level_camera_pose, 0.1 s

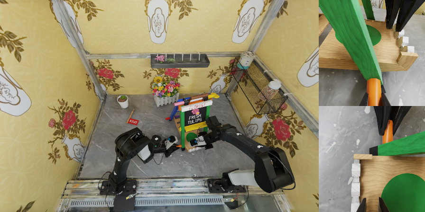R 223 801 359, -50 86 5, -27 -21 94, 16. L 107 844 363, 93 31 21, 24 -8 -97, 16. Camera 889, -1 76 65, 100 1 0
R556700340450586505473479594016 L527711341593531521524492403016

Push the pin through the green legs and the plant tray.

R557703339453588502473484595015 L526711342592531523527493404014
